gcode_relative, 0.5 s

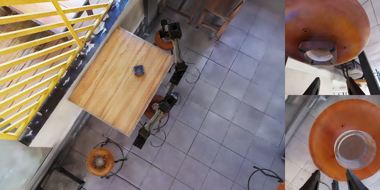R 330 -665 -188, 15 -18 -97, -77 -64 0, 46. L -7 -2 -187, 28 33 -90, -75 66 0, 46. Camera -44 398 1789, 12 -21 -97, -86 -50 0

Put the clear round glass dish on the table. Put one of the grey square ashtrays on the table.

T1 G91 G1 X0.1 Y-13.0 Z-56.5 A0.0 B-0.2 C0.1 S46.2
T2 G91 G1 X16.4 Y25.1 Z-51.1 A0.5 B0.1 C-1.2 S45.8
